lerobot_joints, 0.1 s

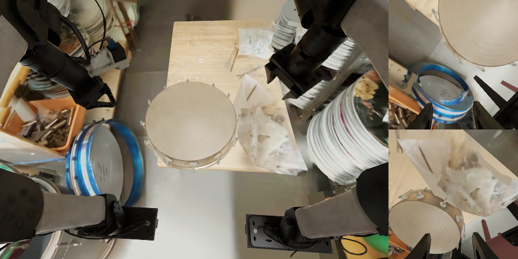R joints 7 95 95 -82 -4 58, 319 -179 216, 13 9 -99, -76 -63 -15, 53. L joints 13 85 83 -80 15 61, 282 250 211, 19 -23 -96, -75 -66 1, 51. Camera 5 -1 603, 44 6 -90, 6 -100 -3
{"right_j1.pos": 6.9, "right_j2.pos": 95.1, "right_j3.pos": 95.2, "right_j4.pos": -82.1, "right_j5.pos": -4.1, "right_j6.pos": 57.7, "right_grip.pos": 58, "left_j1.pos": 12.9, "left_j2.pos": 85.5, "left_j3.pos": 83.0, "left_j4.pos": -79.8, "left_j5.pos": 15.5, "left_j6.pos": 61.2, "left_grip.pos": 56}

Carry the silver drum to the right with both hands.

{"right_j1.pos": 9.4, "right_j2.pos": 99.8, "right_j3.pos": 93.0, "right_j4.pos": -78.9, "right_j5.pos": -8.2, "right_j6.pos": 74.5, "right_grip.pos": 56, "left_j1.pos": 11.6, "left_j2.pos": 88.9, "left_j3.pos": 79.0, "left_j4.pos": -76.5, "left_j5.pos": 19.0, "left_j6.pos": 75.6, "left_grip.pos": 56}
